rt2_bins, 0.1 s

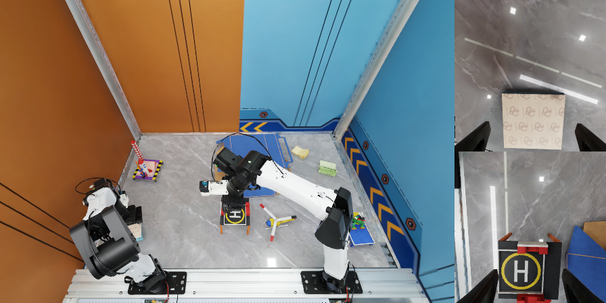R 225 63 181, 1 34 -94, 100 0 1, 72. L 191 453 47, -2 2 -100, 32 -95 -3, 89. Camera -135 49 875, 65 1 -76, 0 -100 -1

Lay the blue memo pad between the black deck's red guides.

0 128 128 128 128 128 128 57 128 128 125 128 128 128 8
